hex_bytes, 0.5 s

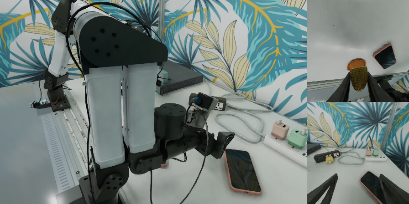R 175 317 436, 83 7 56, 56 -1 -83, 93. L -56 352 607, 3 97 -25, 70 -20 -69, 34. Camera 432, 0 48 88, 100 0 0

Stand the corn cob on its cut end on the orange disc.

8008008008008008000006A18C188F87D5A9672B16
